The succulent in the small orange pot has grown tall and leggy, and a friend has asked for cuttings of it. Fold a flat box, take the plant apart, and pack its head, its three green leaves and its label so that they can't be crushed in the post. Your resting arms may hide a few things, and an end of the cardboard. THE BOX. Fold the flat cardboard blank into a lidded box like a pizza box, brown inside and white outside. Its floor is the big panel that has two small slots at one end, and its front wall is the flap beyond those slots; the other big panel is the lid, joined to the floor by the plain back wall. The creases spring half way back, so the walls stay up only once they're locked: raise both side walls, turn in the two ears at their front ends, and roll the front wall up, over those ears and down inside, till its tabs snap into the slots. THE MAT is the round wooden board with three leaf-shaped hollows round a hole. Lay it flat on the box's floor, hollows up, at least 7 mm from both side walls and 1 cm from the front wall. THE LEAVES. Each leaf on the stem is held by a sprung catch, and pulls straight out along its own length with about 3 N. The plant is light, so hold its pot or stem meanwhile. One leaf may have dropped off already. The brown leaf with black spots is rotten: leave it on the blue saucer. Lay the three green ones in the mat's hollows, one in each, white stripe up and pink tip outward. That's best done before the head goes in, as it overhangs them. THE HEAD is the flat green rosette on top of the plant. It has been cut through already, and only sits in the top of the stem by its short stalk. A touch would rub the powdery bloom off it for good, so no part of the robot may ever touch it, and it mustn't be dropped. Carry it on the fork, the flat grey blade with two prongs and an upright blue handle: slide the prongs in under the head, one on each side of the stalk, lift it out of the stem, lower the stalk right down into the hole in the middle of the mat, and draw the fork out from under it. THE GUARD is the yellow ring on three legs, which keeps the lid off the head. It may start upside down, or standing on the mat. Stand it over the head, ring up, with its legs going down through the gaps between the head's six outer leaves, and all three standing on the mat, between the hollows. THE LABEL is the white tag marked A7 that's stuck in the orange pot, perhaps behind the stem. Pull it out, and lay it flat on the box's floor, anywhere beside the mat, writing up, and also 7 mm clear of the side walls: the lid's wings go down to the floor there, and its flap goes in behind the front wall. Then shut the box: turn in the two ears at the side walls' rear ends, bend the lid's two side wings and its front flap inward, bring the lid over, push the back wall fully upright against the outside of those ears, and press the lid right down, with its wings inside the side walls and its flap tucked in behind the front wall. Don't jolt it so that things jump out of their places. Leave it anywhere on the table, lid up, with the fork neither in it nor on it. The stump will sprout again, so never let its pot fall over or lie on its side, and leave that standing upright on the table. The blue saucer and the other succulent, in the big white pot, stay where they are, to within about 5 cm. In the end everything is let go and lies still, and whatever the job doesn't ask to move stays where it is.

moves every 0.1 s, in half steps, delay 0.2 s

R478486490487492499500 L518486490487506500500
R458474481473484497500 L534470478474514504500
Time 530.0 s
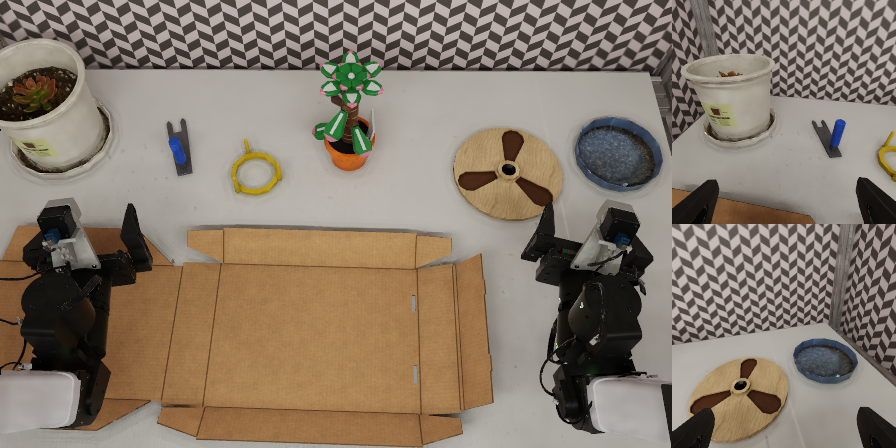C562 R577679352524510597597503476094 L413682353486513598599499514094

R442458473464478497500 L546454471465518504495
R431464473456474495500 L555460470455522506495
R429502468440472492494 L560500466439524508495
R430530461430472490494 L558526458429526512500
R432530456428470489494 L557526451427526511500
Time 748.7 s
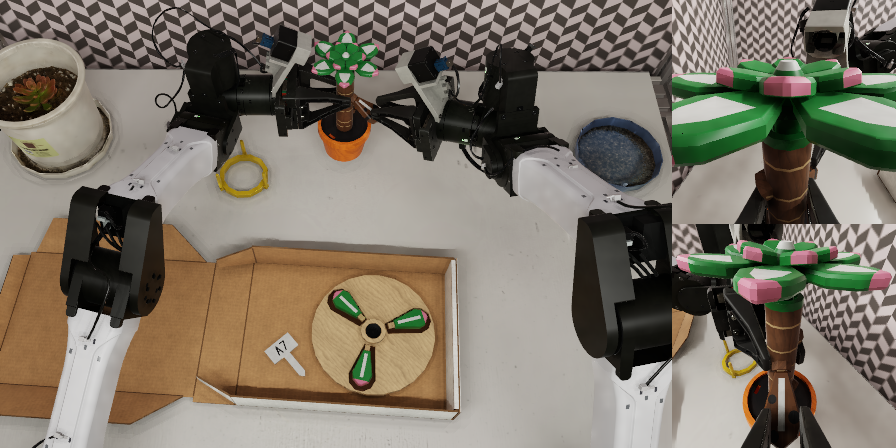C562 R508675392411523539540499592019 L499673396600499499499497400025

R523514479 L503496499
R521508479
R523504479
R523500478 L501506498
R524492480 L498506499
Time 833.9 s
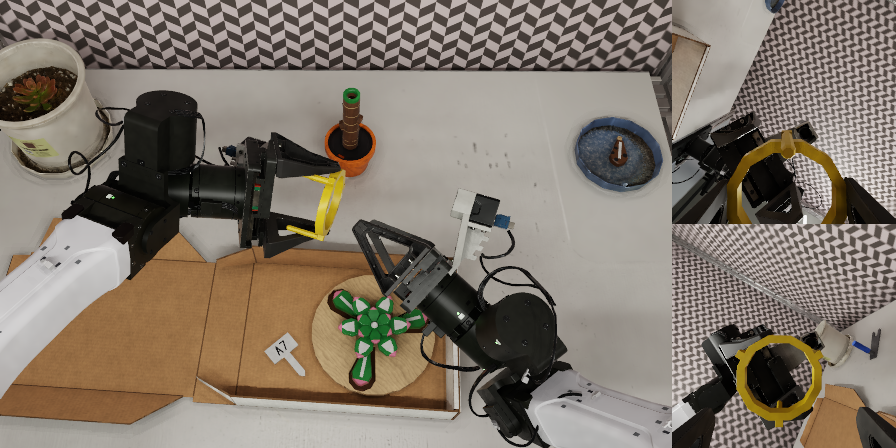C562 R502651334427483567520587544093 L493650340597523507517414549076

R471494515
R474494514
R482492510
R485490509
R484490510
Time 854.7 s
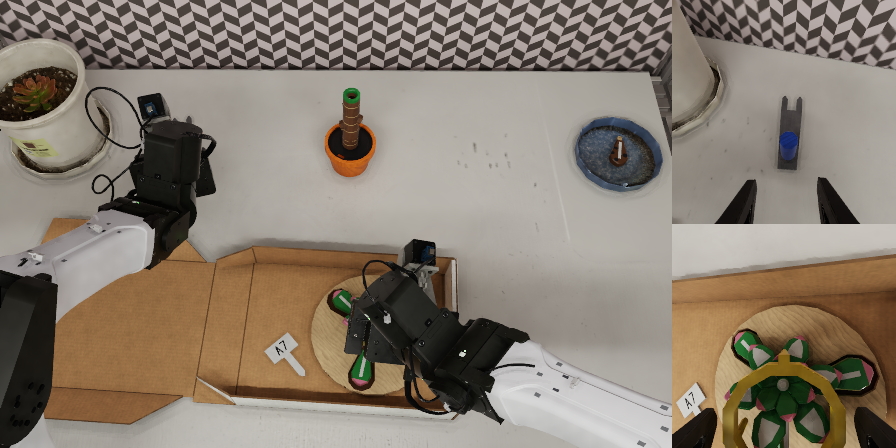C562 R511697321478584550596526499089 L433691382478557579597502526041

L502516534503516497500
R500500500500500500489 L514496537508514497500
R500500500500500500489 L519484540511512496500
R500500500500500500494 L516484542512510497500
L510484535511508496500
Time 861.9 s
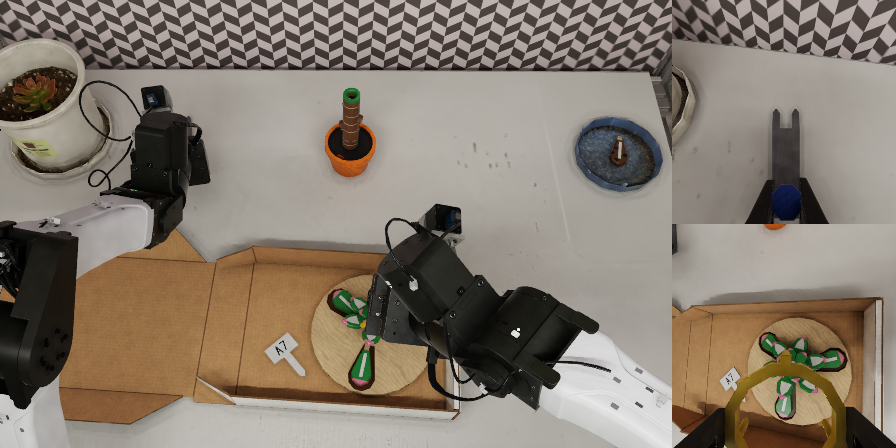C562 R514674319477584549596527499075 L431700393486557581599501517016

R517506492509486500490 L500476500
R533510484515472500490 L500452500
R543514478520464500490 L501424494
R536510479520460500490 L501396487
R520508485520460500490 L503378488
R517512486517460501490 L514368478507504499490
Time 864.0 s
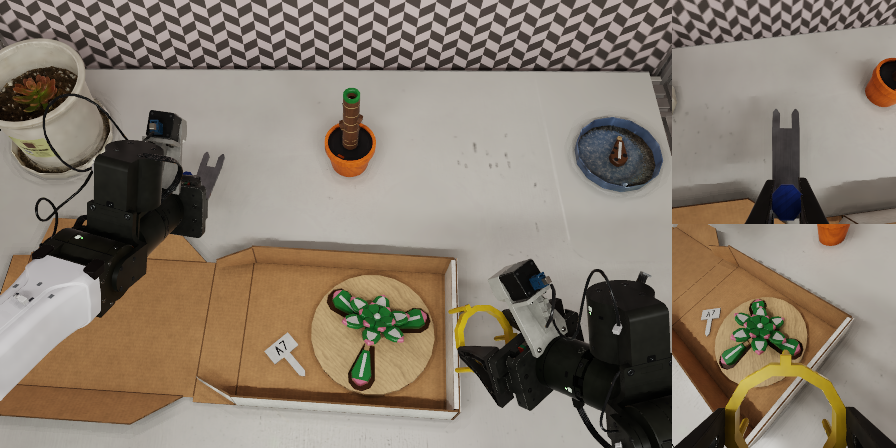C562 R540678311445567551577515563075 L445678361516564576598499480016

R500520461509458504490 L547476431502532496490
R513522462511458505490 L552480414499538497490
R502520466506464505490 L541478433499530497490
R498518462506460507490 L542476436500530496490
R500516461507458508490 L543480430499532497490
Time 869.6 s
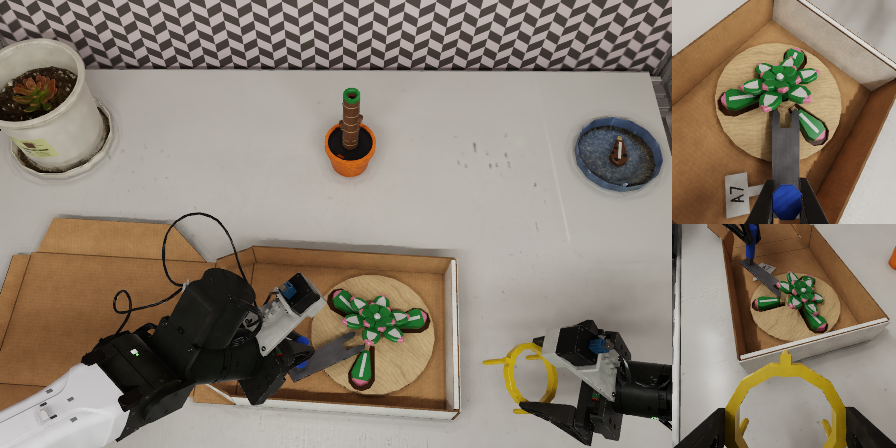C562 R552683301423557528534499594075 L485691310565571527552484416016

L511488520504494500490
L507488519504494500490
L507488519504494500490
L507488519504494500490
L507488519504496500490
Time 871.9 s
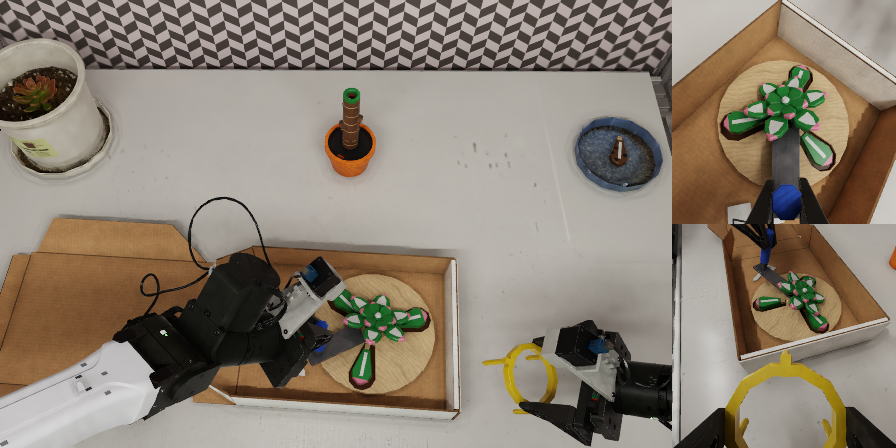C562 R552683300423557528534499594075 L491691316564571528554485417016

L506500505
L504498502
hold
hold
hold
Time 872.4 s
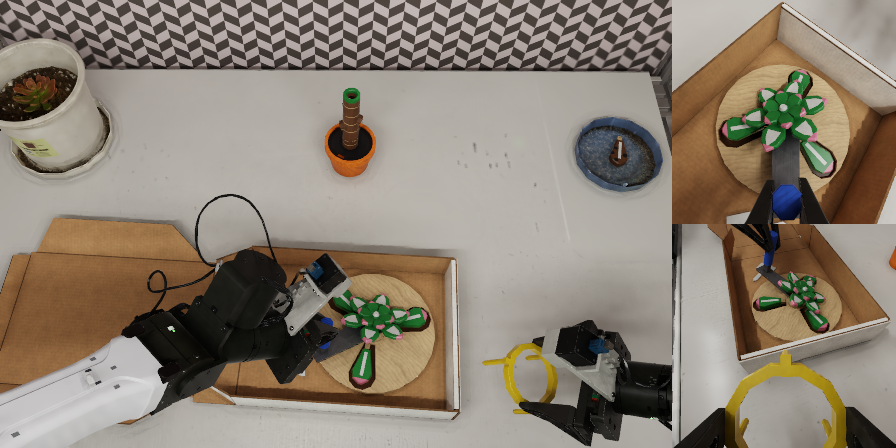C562 R552683300423557528534499594075 L492692317565571528553485417016

hold
L501500498503498497490
L500500496509498495490
L497502492511500494490
L492506488513500495490
L491502487514500493490
L491500487516500494490
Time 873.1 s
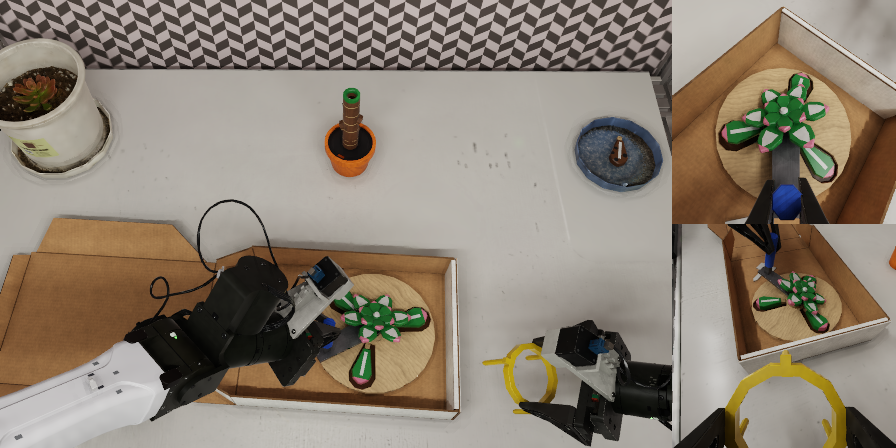C562 R552683300423557528534499594075 L493692317565569531554486417016

L492500488517500492490
L494498489517500492490
L494498489517502492490
L494498489517502492490
L495498487519502491490
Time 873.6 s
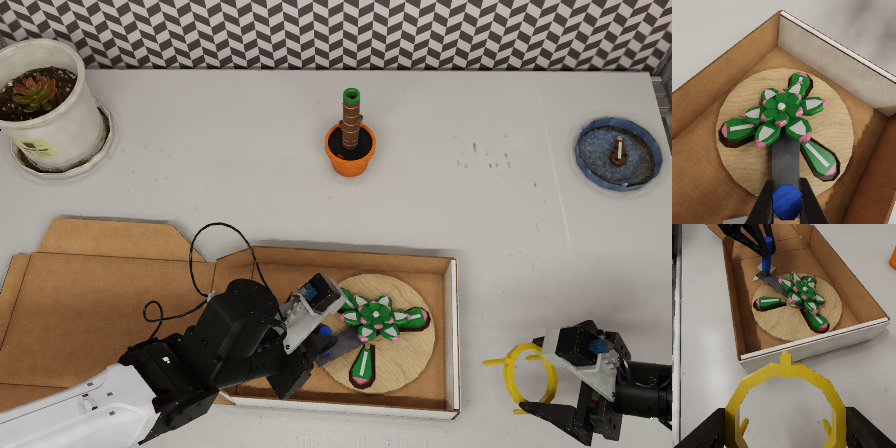C562 R552683300423557528534499594075 L492694315567564537554491416016

L495498487519502491490
L495496487519502491490
L497494488521502492490
L497492492516502494490
L498492495513504495490
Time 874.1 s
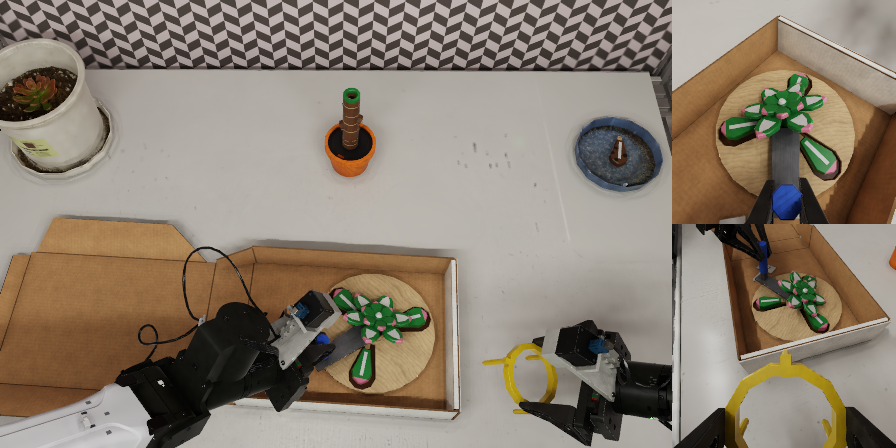C562 R552683300423557528534499594075 L491695313569559542555496416016

L497490497509504495490
L495494496507504499490
L495494496505504498490
L495494496505504498490
L495494496
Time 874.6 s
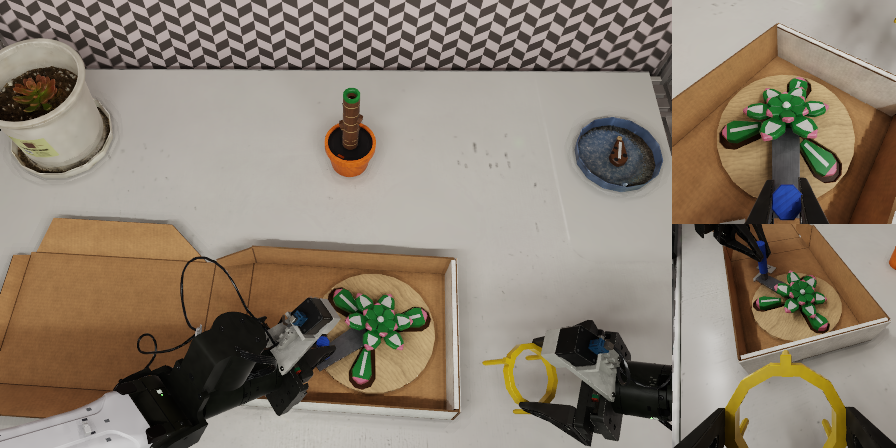C562 R552683300423557528534499594075 L491695313570556545554499416016

L500496496
L502496496
L502498496
hold
hold
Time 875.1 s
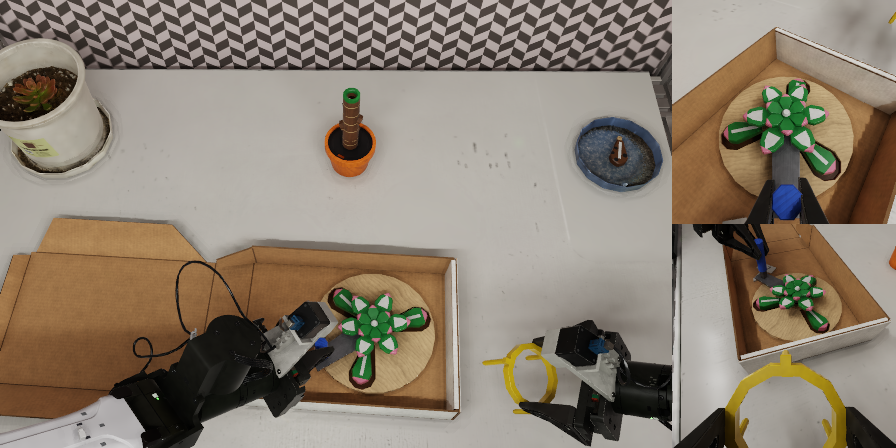C562 R552683300423557528534499594075 L491694312571554545553501415016

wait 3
L501502498
L500504500
L500506500
L500508500
L501510498
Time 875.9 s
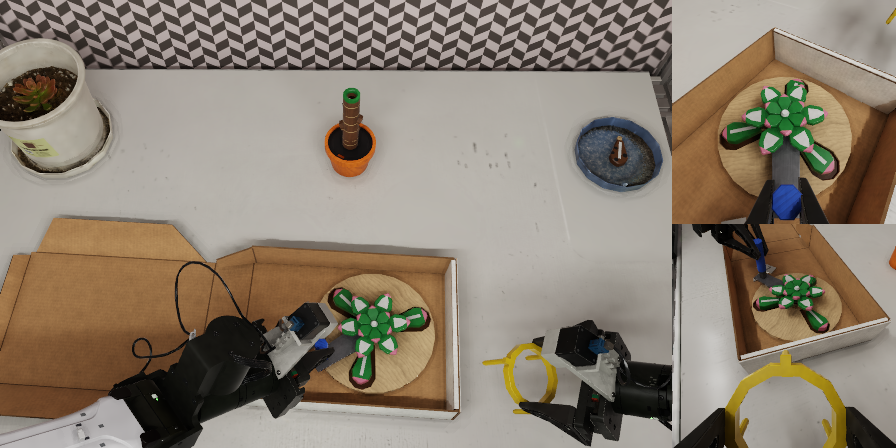C562 R552683300423557528534499594075 L491694312571554545553500415016

L501512498
L502512501
L502510501
L502512501
L502510501
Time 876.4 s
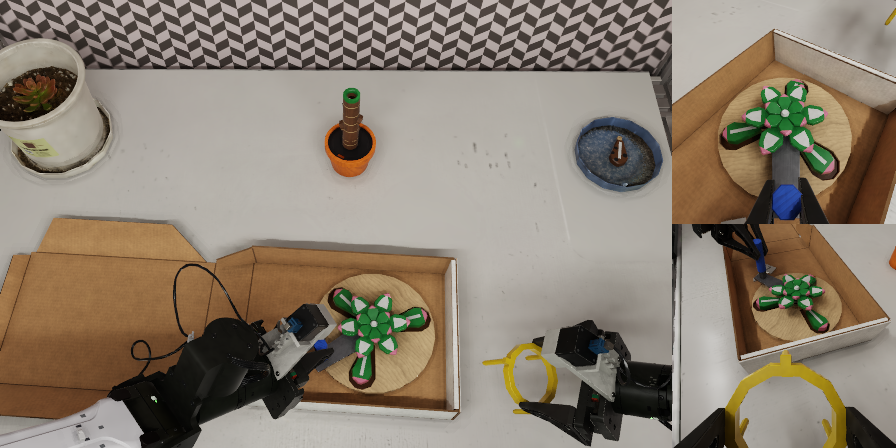C562 R552683300423557528534499594075 L491694312572553545553501415016

L502510501
L500510500
L500508500
L498506499
L498504499
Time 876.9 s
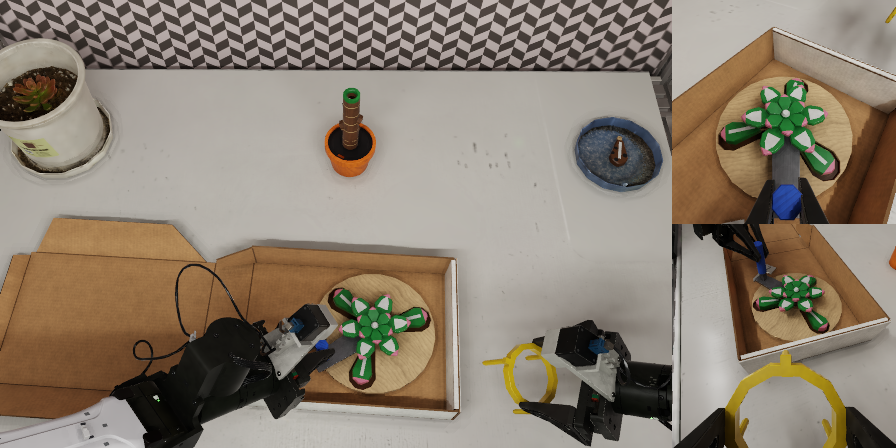C562 R552683300423557528534500594075 L491695312572553545552500415016

hold
L498504499
hold
L498504499
hold
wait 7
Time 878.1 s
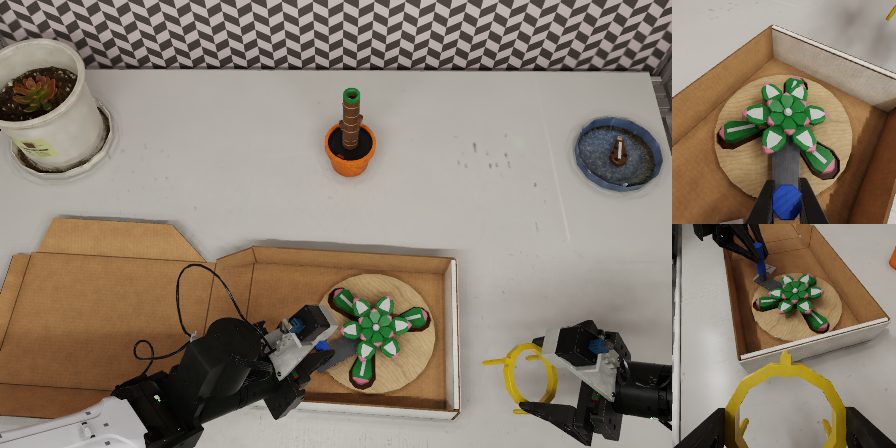C562 R552683300423557528534500594075 L491695312572554544552500415016

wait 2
L499496502
L498496504
L498494504
L499490506
L499490506
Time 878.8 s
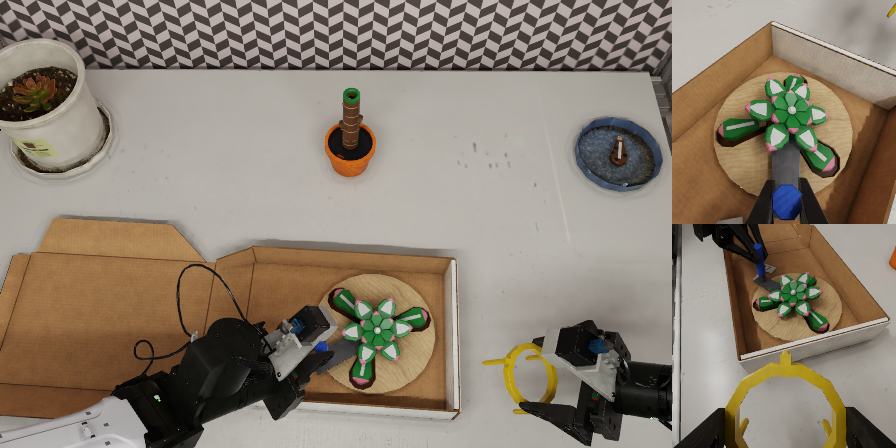C562 R552683300423557528534500594075 L491696311571555544552500415016

L499490506
L499490506
L499490506
L500490504
L500490504
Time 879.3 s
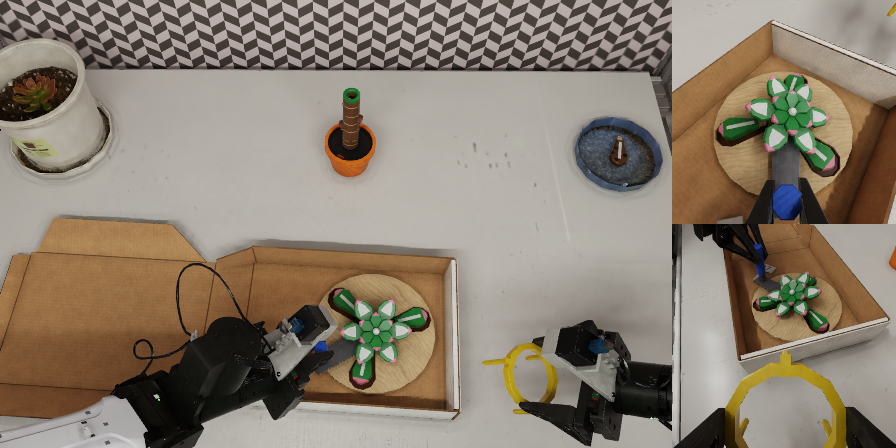C562 R552683300423557528534500594075 L491696312571555543552500415016

L500496504
L500502504
L500502504
L503502503
L503502503
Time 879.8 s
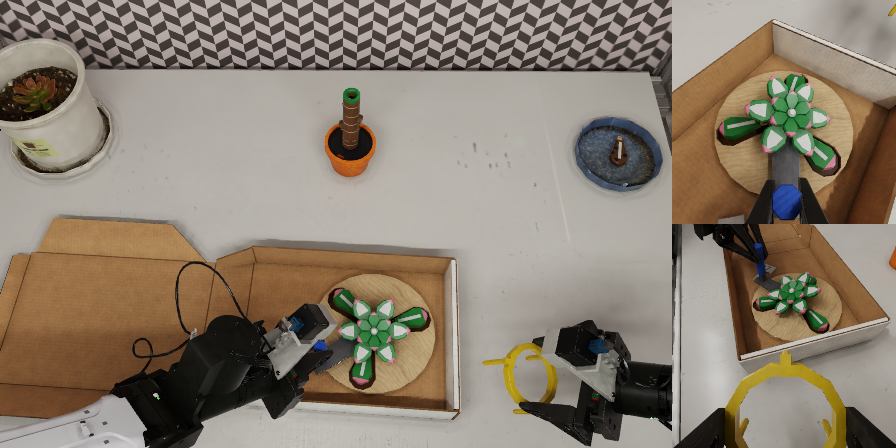C562 R552683300423557528534500594075 L491696312571555543552499415016

L503502503
L501502503
L501502503
hold
L500504500
L498506499
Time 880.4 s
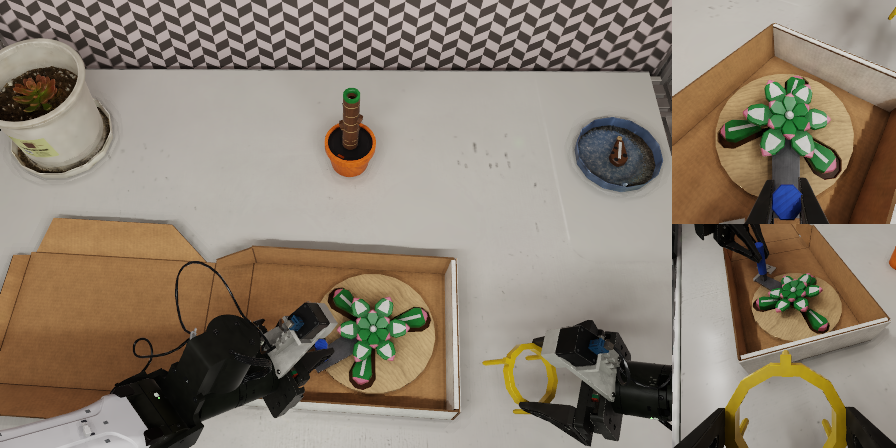C562 R552683300423557528534500594075 L491695312572554544552500415016

L496508498
L495508498
L496506498
L498504499
hold
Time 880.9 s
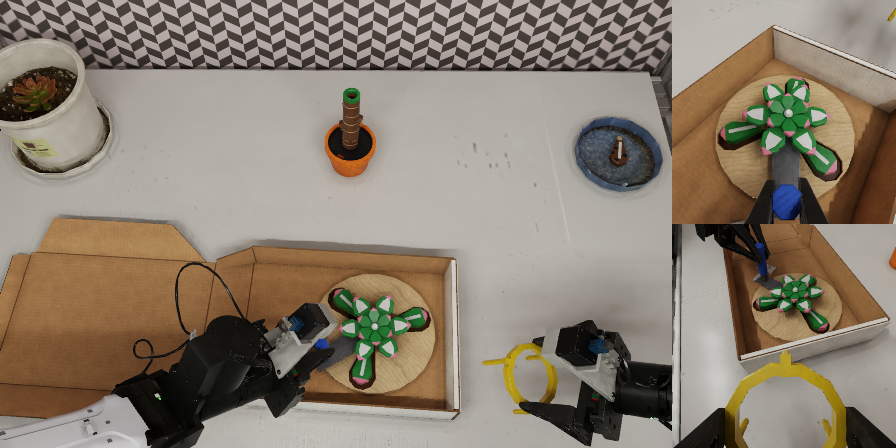C562 R552683300423557528534500594075 L491696312572553544552500415016

hold
L498498499
L500494500
L498490499
L498486499
L500484500
L501484503
L503484503
L503484503
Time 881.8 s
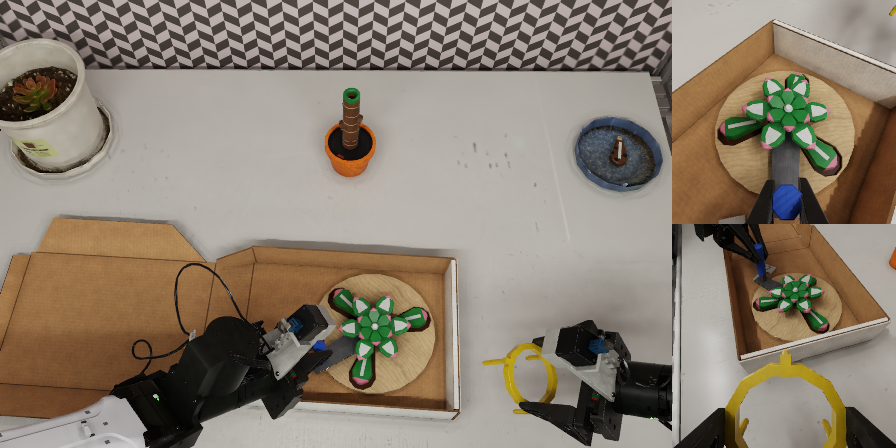C562 R552683300423557528534500594075 L490696312571555544552500415016

L503484503
L503484503
L505484504
L505486504
L503490503
L501496503
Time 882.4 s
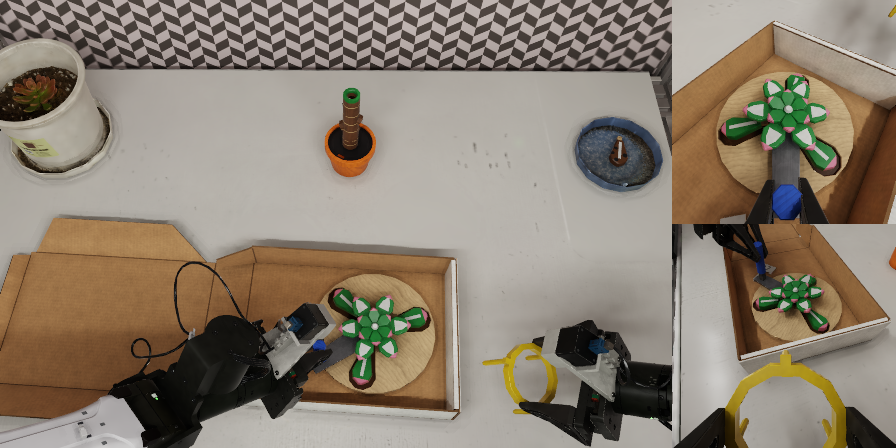C562 R552683300423557528534500594075 L490695312571555544552500415016

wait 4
L500504500
L498510499
L498510499
L499510497
L499510497
L499510497
L499510497
L501510498
L499510497
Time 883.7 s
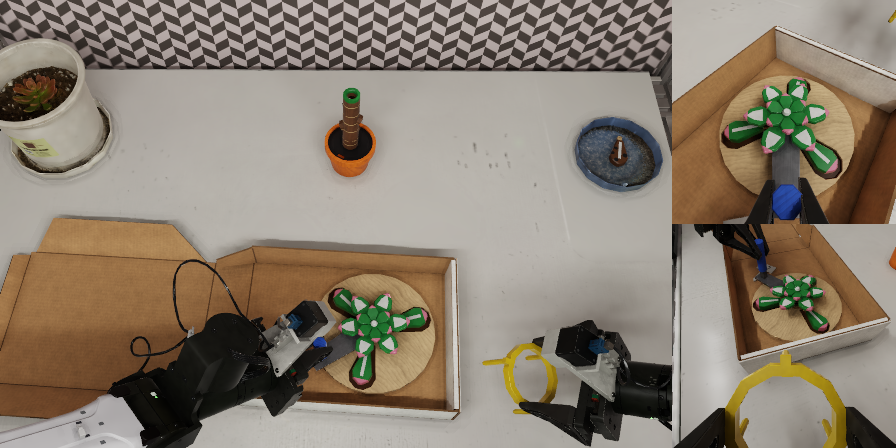C562 R552683300423557528534500594075 L490694312571554544553500415016

L499508497
L497508497
L497508497
L497506497
L497506497
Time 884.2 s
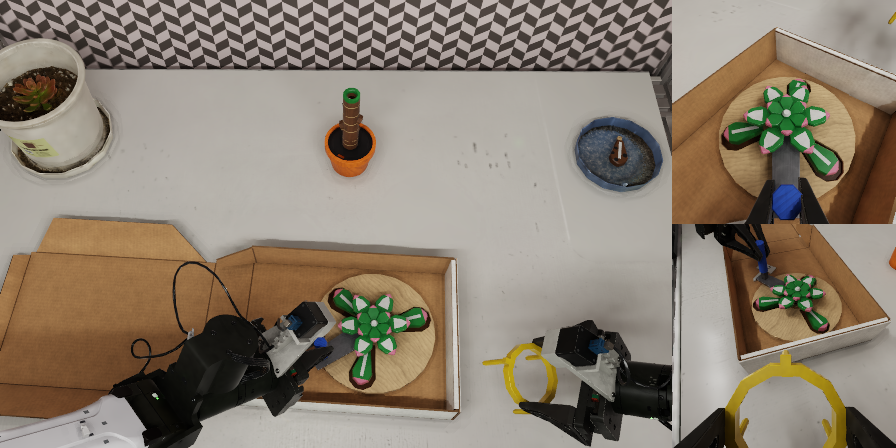C562 R552683300423557528534500594075 L491695313572553545553500415016

L499506497
L499506497
L499504497
L499504497
L499504497
L499502497
L499502497
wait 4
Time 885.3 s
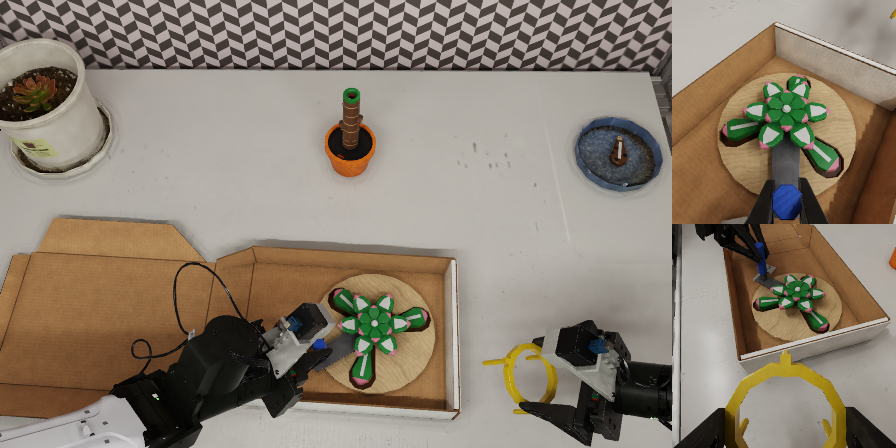C562 R552683300423557528534500594075 L490696312571554544553500415016

hold
L494498495
L488496492
L482496487
L480494486
L474494486
L472496485
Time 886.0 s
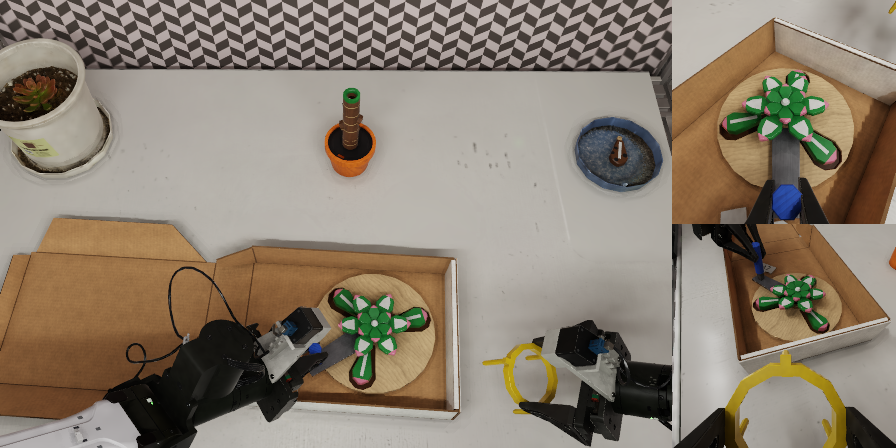C562 R552683300423557528534500594075 L489696311571554544553500415016

L464496483
L459496484
L450498488
L446500489
L442502487
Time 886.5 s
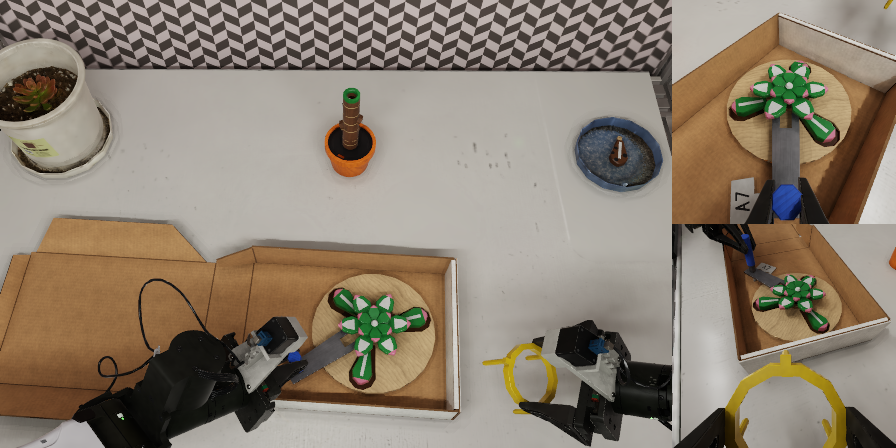C562 R552683300423557528534500594075 L482695308571553545554500416016

L444504483
L464506483497506503490
L483508484497508503490
L496482485497508503490
L496452489497506501490
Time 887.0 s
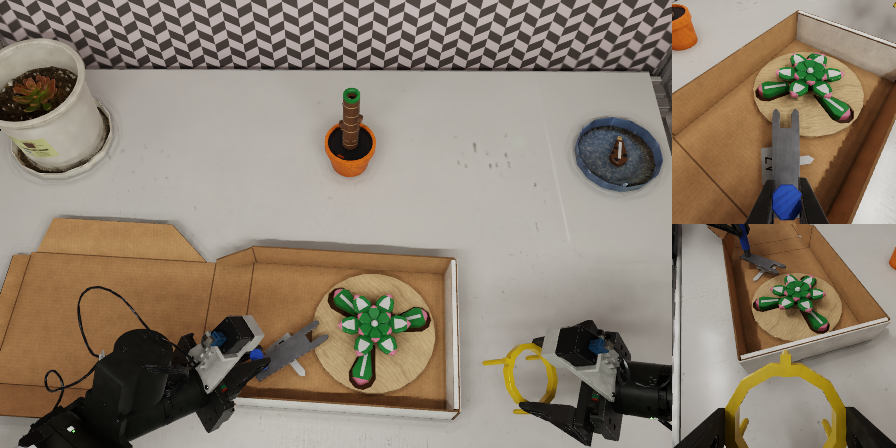C562 R552683300423557528534500594075 L471693308571552548556501417016

L495418498
L497398503
L494406499
L491420491494502504490
L492452490491502505490
